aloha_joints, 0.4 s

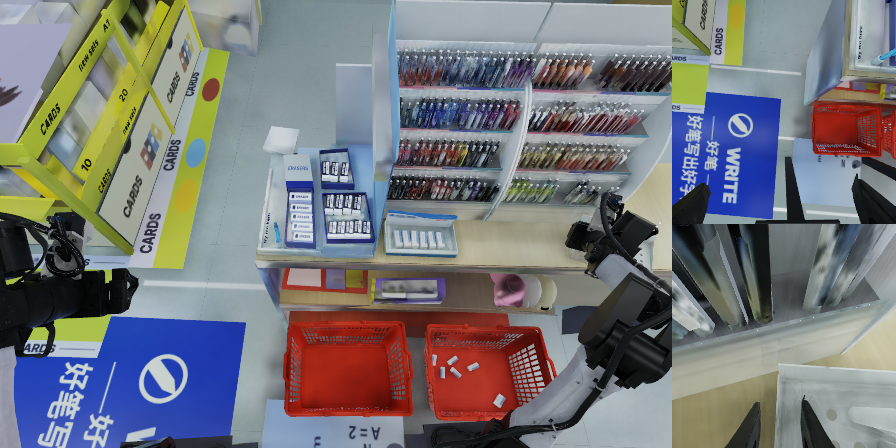R joints -40 128 85 3 -13 -13, 472 -661 49, 72 -31 -62, -37 -93 4, 25. L joints 13 77 99 -84 7 12, 273 356 307, 49 -1 -87, 0 -100 1, 92. Camera 47 -8 871, 49 -3 -87, -5 -100 0
[0.231, 1.337, 1.725, -1.468, 0.129, 0.207, 1.00, -0.705, 2.229, 1.478, 0.060, -0.224, -0.234, 0.27]

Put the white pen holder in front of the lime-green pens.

[0.231, 1.337, 1.725, -1.468, 0.129, 0.207, 1.00, -0.698, 2.229, 1.477, 0.075, -0.204, -0.218, 0.27]
